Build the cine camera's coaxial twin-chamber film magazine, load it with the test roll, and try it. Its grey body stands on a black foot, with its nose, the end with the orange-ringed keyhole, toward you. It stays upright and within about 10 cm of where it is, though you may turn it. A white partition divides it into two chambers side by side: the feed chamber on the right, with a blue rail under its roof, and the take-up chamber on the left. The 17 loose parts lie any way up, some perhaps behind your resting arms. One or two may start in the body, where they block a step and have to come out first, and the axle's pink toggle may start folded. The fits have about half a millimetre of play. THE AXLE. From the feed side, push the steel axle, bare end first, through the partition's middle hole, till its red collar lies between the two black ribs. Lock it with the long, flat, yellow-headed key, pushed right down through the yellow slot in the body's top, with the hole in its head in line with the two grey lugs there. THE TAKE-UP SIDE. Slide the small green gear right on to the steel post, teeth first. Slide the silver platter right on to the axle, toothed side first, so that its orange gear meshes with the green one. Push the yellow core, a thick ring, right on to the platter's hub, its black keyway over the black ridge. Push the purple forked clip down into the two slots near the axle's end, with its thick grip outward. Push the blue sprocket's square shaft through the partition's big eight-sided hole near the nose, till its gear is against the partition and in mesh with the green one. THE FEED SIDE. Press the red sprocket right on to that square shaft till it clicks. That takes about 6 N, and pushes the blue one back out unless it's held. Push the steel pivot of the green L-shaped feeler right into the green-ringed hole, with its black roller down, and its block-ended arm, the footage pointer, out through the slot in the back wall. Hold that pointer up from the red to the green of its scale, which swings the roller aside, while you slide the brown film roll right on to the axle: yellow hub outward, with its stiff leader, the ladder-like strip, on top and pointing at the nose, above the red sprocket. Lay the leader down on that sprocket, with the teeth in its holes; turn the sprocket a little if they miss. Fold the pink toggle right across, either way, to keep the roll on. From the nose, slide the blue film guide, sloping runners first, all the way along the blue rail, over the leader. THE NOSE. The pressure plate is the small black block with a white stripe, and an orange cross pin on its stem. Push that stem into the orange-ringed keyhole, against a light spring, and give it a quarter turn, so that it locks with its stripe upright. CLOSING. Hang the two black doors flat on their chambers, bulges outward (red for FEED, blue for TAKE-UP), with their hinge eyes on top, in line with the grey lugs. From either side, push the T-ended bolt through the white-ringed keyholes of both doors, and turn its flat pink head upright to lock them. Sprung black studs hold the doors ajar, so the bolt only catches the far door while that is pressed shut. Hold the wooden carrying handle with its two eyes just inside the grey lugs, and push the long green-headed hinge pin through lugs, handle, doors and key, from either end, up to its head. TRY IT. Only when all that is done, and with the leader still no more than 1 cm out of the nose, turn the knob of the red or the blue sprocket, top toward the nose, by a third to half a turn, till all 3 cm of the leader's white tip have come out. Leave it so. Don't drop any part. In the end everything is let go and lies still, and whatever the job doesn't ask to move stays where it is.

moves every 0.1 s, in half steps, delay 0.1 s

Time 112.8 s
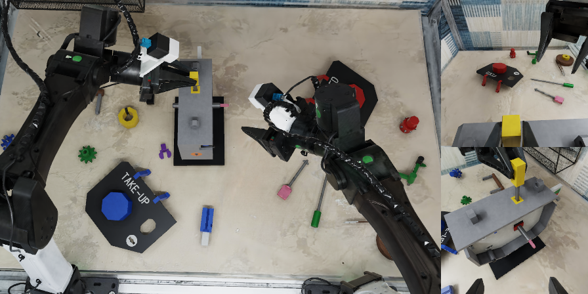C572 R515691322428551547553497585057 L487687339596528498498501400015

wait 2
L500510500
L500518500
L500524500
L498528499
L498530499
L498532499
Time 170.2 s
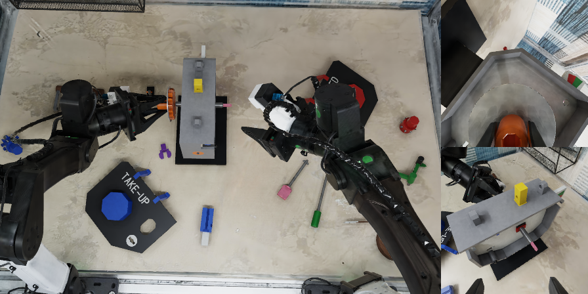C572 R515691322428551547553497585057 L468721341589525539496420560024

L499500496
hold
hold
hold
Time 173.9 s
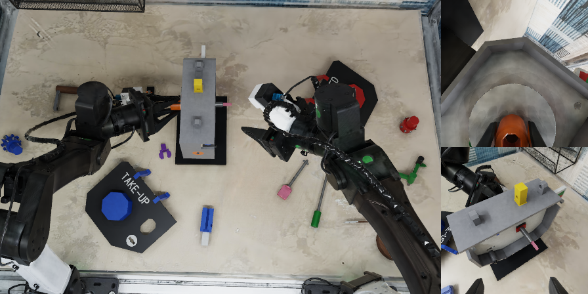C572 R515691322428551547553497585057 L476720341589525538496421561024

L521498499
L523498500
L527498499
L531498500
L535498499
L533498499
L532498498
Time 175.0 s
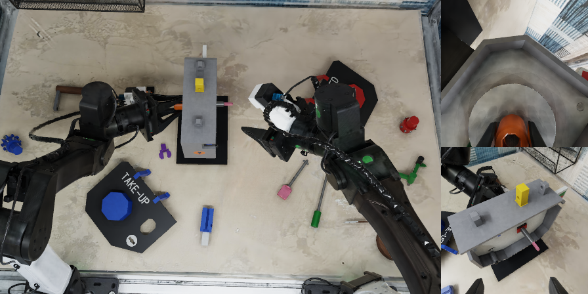C572 R515691322428551547553497585057 L478720341589525539496421561024

L518498496
L513498497
L507500498
L505500497
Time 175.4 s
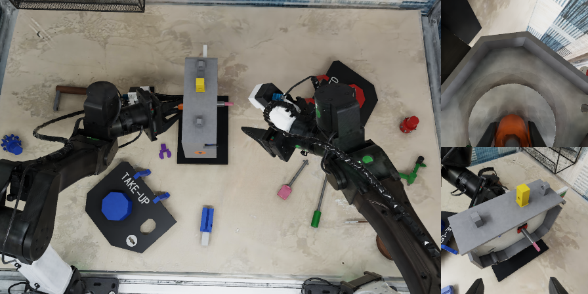C572 R515691322428551547553497585057 L480720341589525538496421561024

L503500497
L503500497
L503500497
L503500497
L503500497
L503500497
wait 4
L496500499
L490500499
L484500500
L484500500
L477500500
L473500501
L471500500
L471500500
L473500499
L474500497
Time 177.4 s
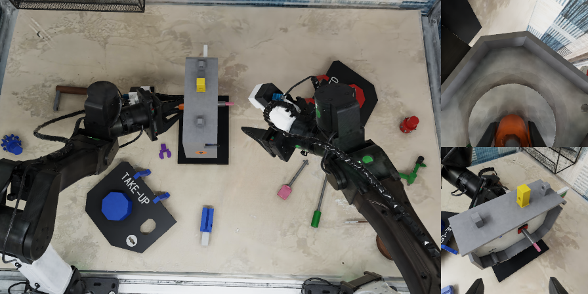C572 R515691322428551547553497585057 L480720341589525538496421561024

L474500497
L476500498
L480500499
L483500502
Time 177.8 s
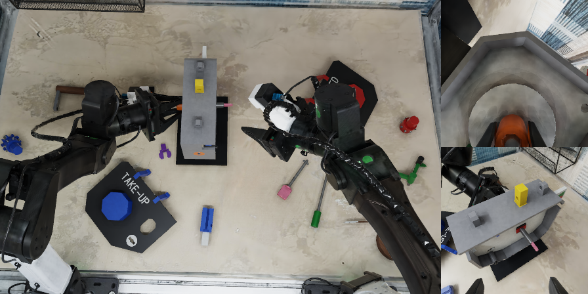C572 R515691322428551547553497585057 L479720340590524536497421561024

L487500503
L491500504499494502490
L493500504499494502490
L492500506499492502490
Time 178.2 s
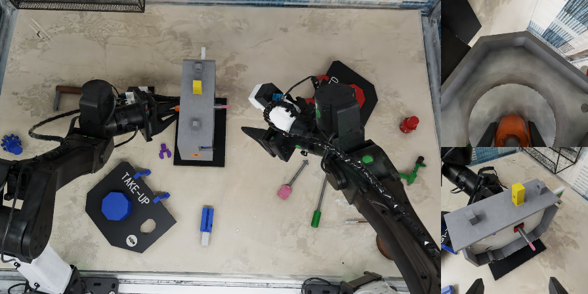C572 R515691322428551547553497585057 L478720340591524535498421561024

L493500504499492502490
L492500506499492502490
L494500507499494502490
L496500507
L496500507
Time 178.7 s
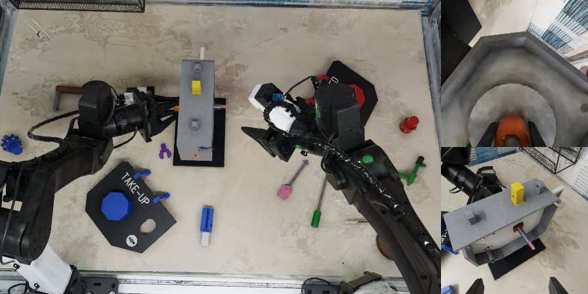C572 R515691322428551547553497585057 L478720340590525535497421561024

L498500506
L498500506
L499500504
L499500504
L499500504
L499500504
L501500504
L501500504
L499500504
L499500504
L499500504
L498500501494500500490
L495500497485502500490
L495500497485502500490
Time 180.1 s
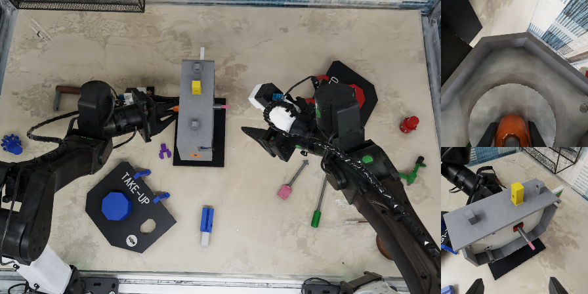C572 R515691322428551547553497585057 L477720340590525536497422563024

L497500497489502501490
L501500498492502500490
L503500497494504498490
L505500497
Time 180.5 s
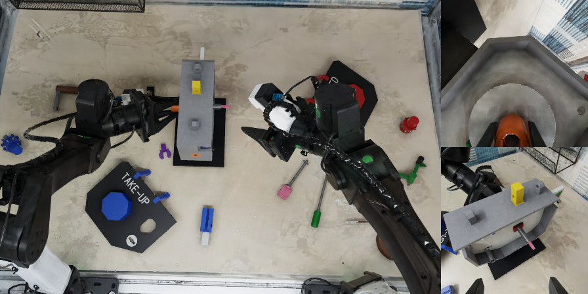C572 R515691322428551547553497585057 L476720340589527536497424565024

L505500497
L505500497
L505500497
L505500497
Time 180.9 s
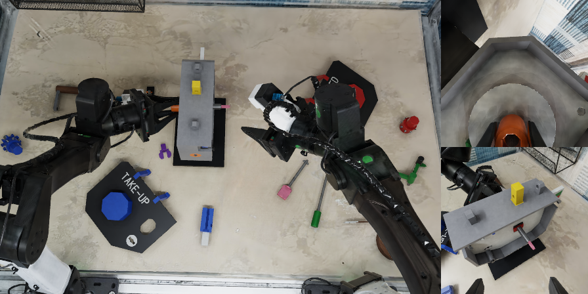C572 R515691322428551547553497585057 L476720340589528535497425567024

L505500497
L504500499
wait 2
L511500497
L516500496
L520500495502504501490
L522500496
L526498497
L528500495
L532498496
L532498496
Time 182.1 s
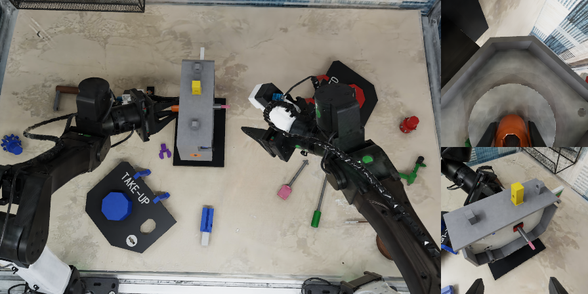C572 R515691322428551547553497585057 L477720340590528535497426567024

L528498495
L526498495
L524498496
L522498496
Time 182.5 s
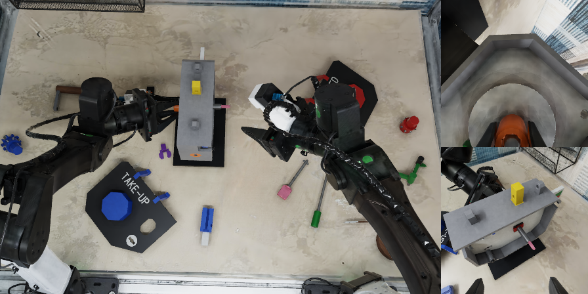C572 R515691322428551547553497585057 L478720340590528535497426567024

L522498496
L518498494
L516498496
L512500495
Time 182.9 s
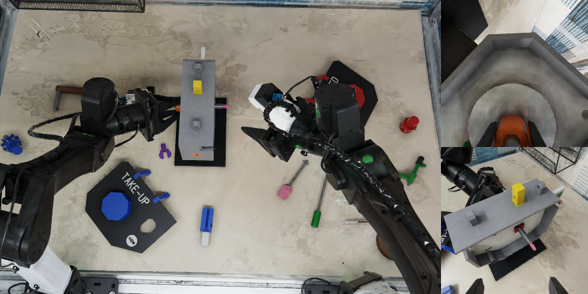C572 R515691322428551547553497585057 L479720340589528535497426567024

L509500496
L507500496
L507500496
L505500495
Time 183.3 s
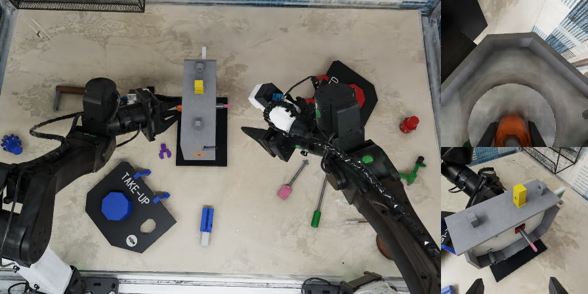C572 R515691322428551547553497585057 L480720340589528535497425567024

L505500495
L503500495
L503500497
L503500497
L503500497
L501500496
L501500496
L501500496
L501500496
L501500496
L501500496
L495500497
L488500497
L484500500
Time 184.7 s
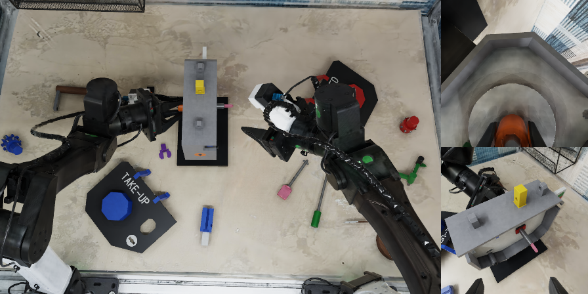C572 R515691322428551547553497585057 L480720340589528535498425566024

L484500498
L478500498
L471502499
L471502499
